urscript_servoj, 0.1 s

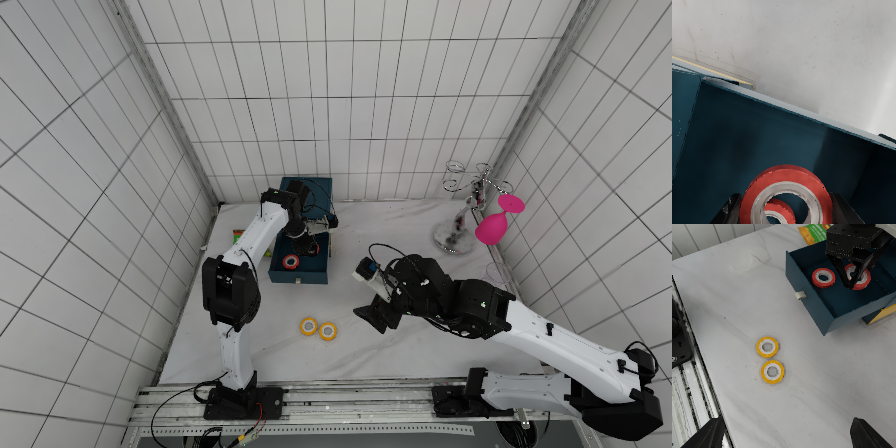R joints 60 67 73 -47 0 0, 169 -11 288, 38 66 -65, 87 -50 0, 78. L joints -17 116 112 -75 15 54, 397 134 166, 10 -30 -95, -96 -29 -1, 51. Camera -107 55 875, 64 0 -76, -1 -100 -1
servoj([1.0412, 1.1742, 1.2802, -0.8213, -0.0002, -0.0019]) # right
rq_move(38) # right
servoj([-0.3027, 2.0243, 1.9524, -1.3070, 0.2536, 0.9436]) # left
rq_move(112) # left

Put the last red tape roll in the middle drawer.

servoj([1.0458, 1.1798, 1.2815, -0.8252, 0.0014, 0.0013]) # right
rq_move(35) # right
servoj([-0.2957, 2.0293, 1.8197, -1.1635, 0.2461, 0.9724]) # left
rq_move(224) # left
